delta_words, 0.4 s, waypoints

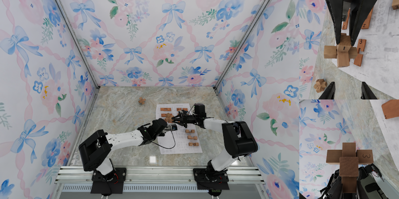R 166 749 431, -97 21 9, 15 87 -47, 18. L 94 749 403, 43 57 70, 18 70 -69, 38. Camera 879, 0 78 63, 100 -1 0

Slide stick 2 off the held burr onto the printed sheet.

R right 4 down 8 away 37 tipnear 5 cw 8 tipleft 4 close 14 L right 18 up 6 away 39 tipaway 12 cw 6 tipleft 10 open 1
